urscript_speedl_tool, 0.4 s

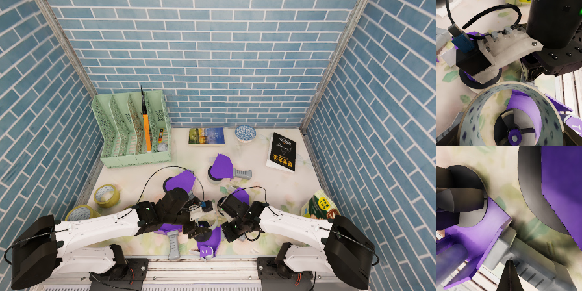R 50 834 241, -32 95 3, 82 26 51, 0. L -36 757 268, 74 65 15, 19 2 -98, 80. Camera 880, 1 77 64, 100 -1 0

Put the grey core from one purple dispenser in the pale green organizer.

speedl(in_tool([0.018, -0.011, -0.005, 0.03, 0.09, -0.01]), a=5) # right
rq_move(255) # right
speedl(in_tool([-0.024, -0.039, -0.113, 0.20, -0.28, 0.04]), a=5) # left
rq_move(63) # left
